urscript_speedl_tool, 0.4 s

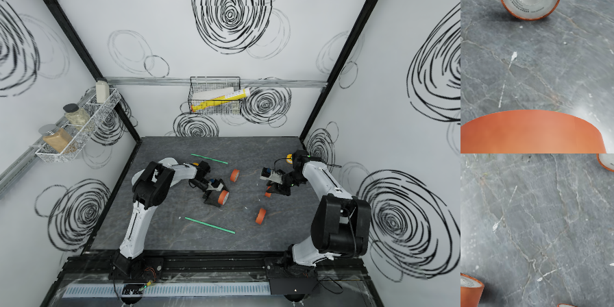R 187 662 349, -58 81 7, 18 4 98, 31. L -29 772 348, 82 36 -44, -47 -1 -88, 88. Camera 802, 1 77 64, 100 -1 0

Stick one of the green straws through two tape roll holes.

speedl(in_tool([0.155, -0.167, 0.142, 0.04, -0.35, 0.04]), a=5) # right
rq_move(170) # right
speedl(in_tool([0.006, 0.003, -0.084, -0.04, -0.05, 0.03]), a=5) # left
rq_move(1) # left
